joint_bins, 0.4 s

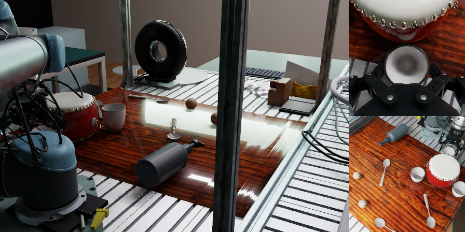R joints 33 -140 147 -119 -96 17, 192 207 50, 36 10 -93, 26 -97 0, 89. Camera -516 -587 507, 81 45 -37, 49 -87 0

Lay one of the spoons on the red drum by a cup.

117 136 91 165 136 105 244
